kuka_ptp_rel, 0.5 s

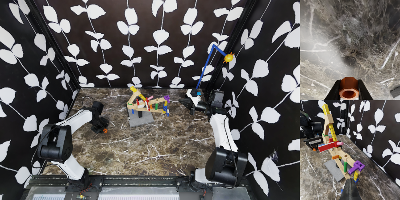R joints -14 82 68 -24 -71 -44, 367 -230 297, 48 86 -19, 88 -46 12, 0. L joints -7 98 63 -51 6 -63, 309 253 43, 6 -11 -99, 83 -55 11, 26. Camera -118 -48 892, 64 -1 -77, 0 -100 1

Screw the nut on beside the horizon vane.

L: PTP_REL {A1 3.10, A2 -1.55, A3 -8.69, A4 30.04, A5 19.27, A6 -9.17}
L: GRIP(0.0)
